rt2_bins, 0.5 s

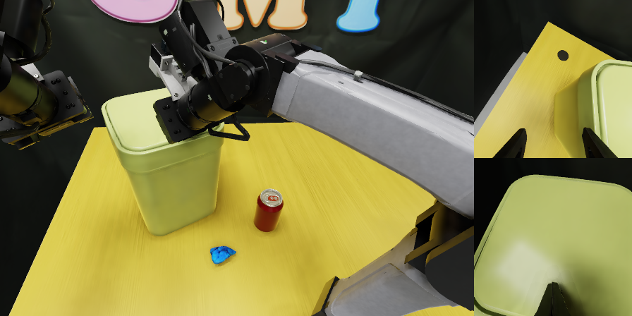R 308 35 304, 61 41 -68, 55 -83 -1, 0. L 304 216 318, 67 10 -74, 40 -89 24, 58. Camera -76 2 568, 72 -18 -67, -16 -98 8

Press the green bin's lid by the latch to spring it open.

0 117 104 160 120 137 115 255 128 128 128 128 128 128 97
